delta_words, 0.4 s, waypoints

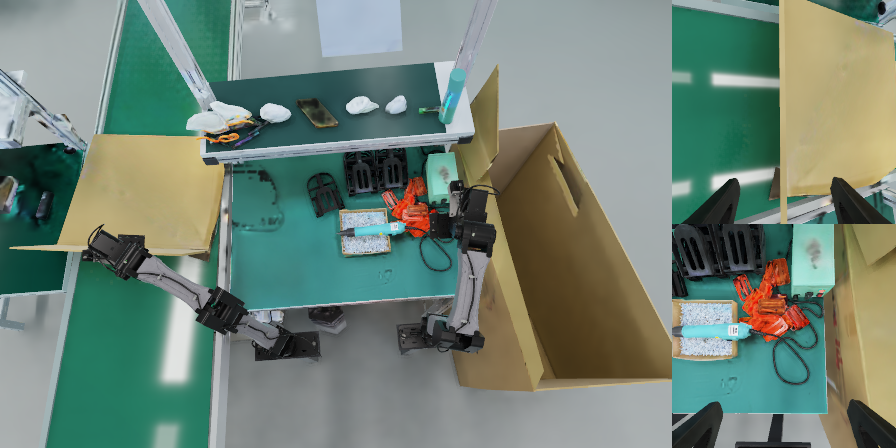R 256 1123 409, -5 89 46, 100 2 6, 92. L -660 1168 342, -49 81 33, 7 -34 94, 68. Camera 1437, -5 94 34, 100 5 0

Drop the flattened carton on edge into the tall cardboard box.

L down 13 near 1 tipaway 1 tipright 2 open 1
